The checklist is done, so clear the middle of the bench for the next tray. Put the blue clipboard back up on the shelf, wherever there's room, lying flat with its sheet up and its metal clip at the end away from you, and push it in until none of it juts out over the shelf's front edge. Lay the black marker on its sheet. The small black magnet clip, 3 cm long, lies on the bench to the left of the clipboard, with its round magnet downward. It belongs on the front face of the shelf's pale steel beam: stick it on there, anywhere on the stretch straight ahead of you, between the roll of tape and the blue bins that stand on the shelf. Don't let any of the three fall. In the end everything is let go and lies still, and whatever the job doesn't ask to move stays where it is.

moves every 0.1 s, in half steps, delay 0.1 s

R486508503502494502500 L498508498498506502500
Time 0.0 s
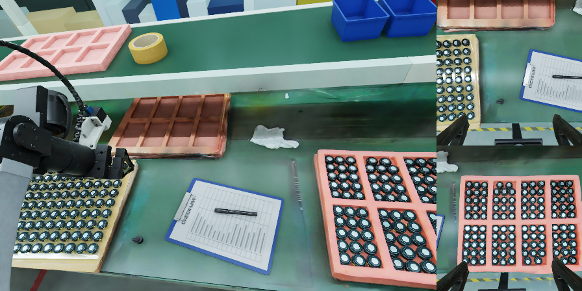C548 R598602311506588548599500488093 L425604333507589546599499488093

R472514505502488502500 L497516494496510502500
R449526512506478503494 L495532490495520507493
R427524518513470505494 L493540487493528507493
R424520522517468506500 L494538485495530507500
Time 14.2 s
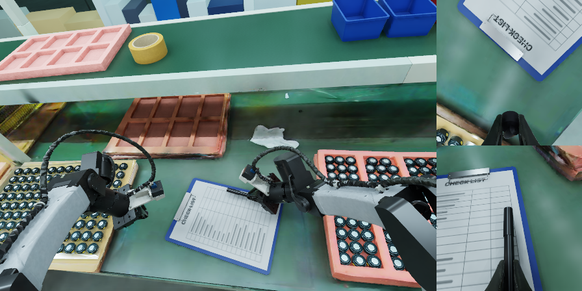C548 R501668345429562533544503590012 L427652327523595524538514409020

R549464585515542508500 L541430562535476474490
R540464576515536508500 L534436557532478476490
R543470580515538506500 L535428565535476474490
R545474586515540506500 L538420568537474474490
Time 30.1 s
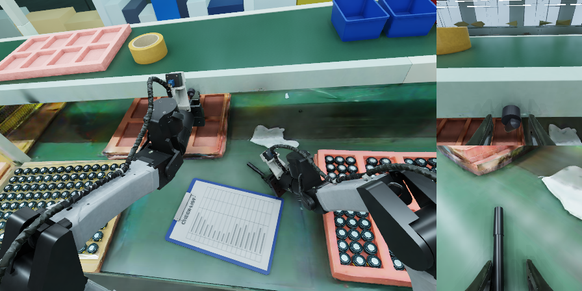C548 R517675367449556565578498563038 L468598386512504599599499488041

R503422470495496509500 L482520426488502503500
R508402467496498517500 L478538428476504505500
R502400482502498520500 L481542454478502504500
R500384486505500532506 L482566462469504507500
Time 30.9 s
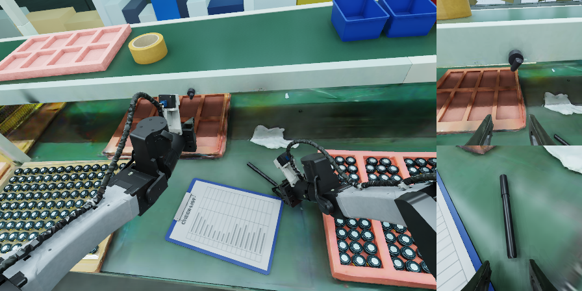C548 R525672353447566554580518557044 L464607370515523596599502484041

R499358494515504549500 L476582460461506508500
R501352494516506553508 L475588456457508509500
R503352492514506555508 L475590454455508509500
R510362495515508549505 L475580456459506508500
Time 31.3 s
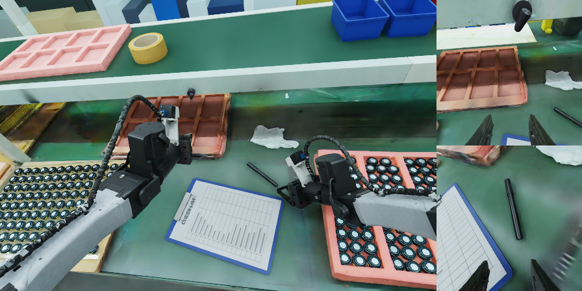C548 R527666346440560552579536550049 L460618365516541590598503481041

R515366492513508549500 L475584452459508510500
R516368484511508549500 L474588448457508511500
R515372488515506545500 L477578454461508510500
R521370486513508545507 L475580450459508510500
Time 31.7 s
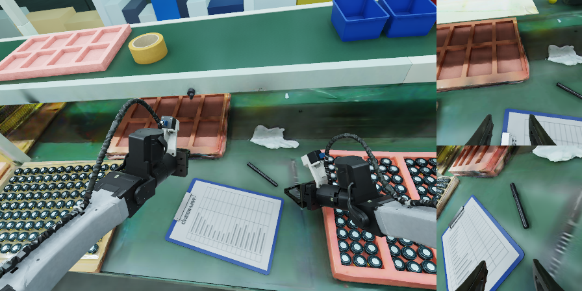C548 R531658340433553552574554541052 L457629360516558580597503478041

R522372482511508545507 L474584448457510511500
R514374484515506543500 L477578454461508510500
R512366481517504544505 L475586450457510511500
R511366475515504547505 L476596446453512513500
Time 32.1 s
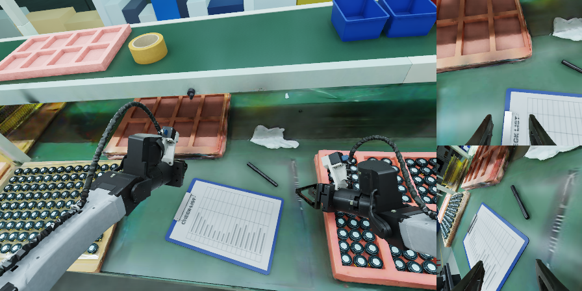C548 R537653335430547554568568528059 L453637354516571569597502475041

R512372479517502542500 L475588450457510511500
R514366476519502544500 L476590446455510511500
R515366474517504544500 L474592444453510511500
R513374474518502540500 L477582450459510510500
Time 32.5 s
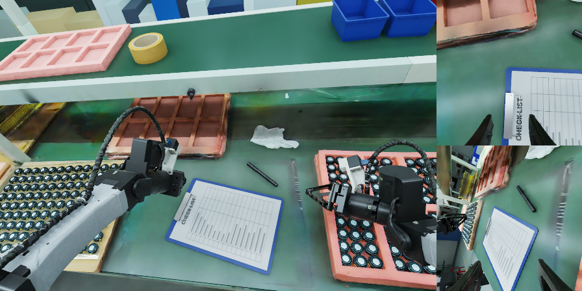C548 R542646329427539556556581516063 L450648349515583554596502471041

R517370470518502540507 L479590454463508510500
R520368466517502544507 L483592458469508507500
R515380470518502536500 L488580465476506505500
R516378464518500538505 L491564477484504504500
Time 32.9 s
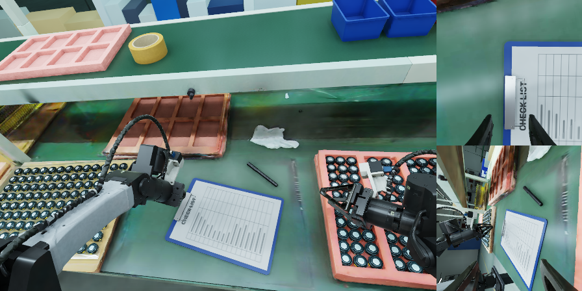C548 R547639323426530560541591505069 L447661343513591539595501468041

R516380464518500536505 L495542490494504501500
R518386464518500532500 L498534498
R512388466521498528500 L498526496
R507396469521496524500 L498520496
